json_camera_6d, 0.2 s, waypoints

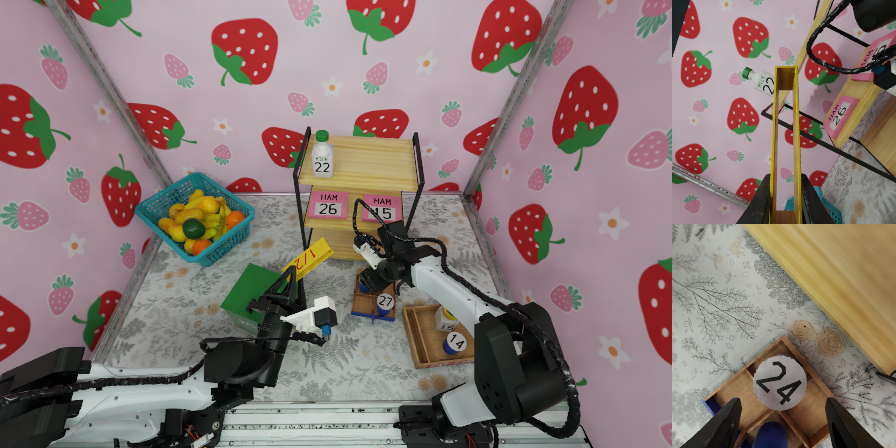R 100 143 789, -31 28 91, 75 -52 41, 60. L -83 99 559, 24 -85 46, 43 52 73, 17. Camera 791, 0 -63 -77
{"right": {"position": [0.100, 0.143, 0.789], "rotation": [-0.584, -0.810, 0.052, 0.752, -0.515, 0.412], "gripper": 0.060}, "left": {"position": [-0.083, 0.099, 0.559], "rotation": [0.868, -0.021, -0.496, 0.433, 0.522, 0.735], "gripper": 0.017}}

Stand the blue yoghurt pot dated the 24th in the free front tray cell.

{"right": {"position": [0.095, 0.150, 0.804], "rotation": [-0.583, -0.811, 0.045, 0.752, -0.517, 0.408], "gripper": 0.060}, "left": {"position": [-0.082, 0.099, 0.559], "rotation": [0.868, -0.020, -0.496, 0.432, 0.523, 0.735], "gripper": 0.000}}
